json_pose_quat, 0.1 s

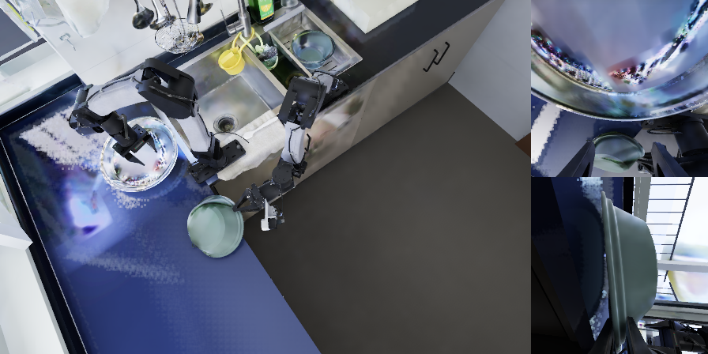R -193 268 44, 13 99 -9, 0 9 100, 13. L 97 409 121, -29 -11 -95, 25 -97 3, 53. Camera -511 305 1006, 34 -16 -93, -57 -82 -6
{"right": {"position": [-0.193, 0.268, 0.044], "rotation": [0.048, 0.042, 0.738, 0.672], "gripper": 0.013}, "left": {"position": [0.097, 0.409, 0.121], "rotation": [0.036, 0.980, 0.124, -0.151], "gripper": 0.053}}

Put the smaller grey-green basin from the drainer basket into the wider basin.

{"right": {"position": [-0.193, 0.269, 0.048], "rotation": [0.053, 0.037, 0.741, 0.668], "gripper": 0.000}, "left": {"position": [0.137, 0.336, 0.120], "rotation": [0.042, 0.989, -0.033, -0.140], "gripper": 0.054}}
